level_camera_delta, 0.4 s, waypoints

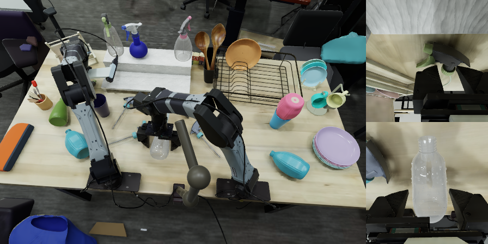R -86 822 352, -4 97 -23, 99 2 -12, 91. L -497 833 670, -38 93 2, -8 -1 -100, 41. Camera 849, 1 87 49, 100 -1 0

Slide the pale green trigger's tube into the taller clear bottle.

R500500500500500500459 L500502498499500500459
